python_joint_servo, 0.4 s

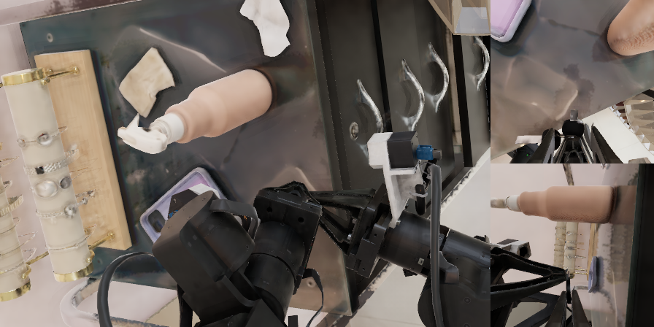R joints 64 118 70 55 19 87, 307 272 933, 70 70 13, 10 8 -99, 4. L joints 3 94 107 -90 -12 -40, 316 283 952, 22 22 -95, 70 -71 0, 34. Camera 421 -149 1543, -6 62 -79, -45 -72 -53
right.servo_j([1.118, 2.056, 1.229, 0.960, 0.336, 1.517])
right.gripper.move(0.004)
left.servo_j([0.057, 1.643, 1.872, -1.567, -0.202, -0.691])
left.gripper.move(0.034)

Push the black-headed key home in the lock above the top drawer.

right.servo_j([1.131, 1.959, 1.058, 1.047, 0.308, 1.406])
right.gripper.move(0.000)
left.servo_j([0.102, 1.664, 1.950, -1.582, -0.223, -0.646])
left.gripper.move(0.048)
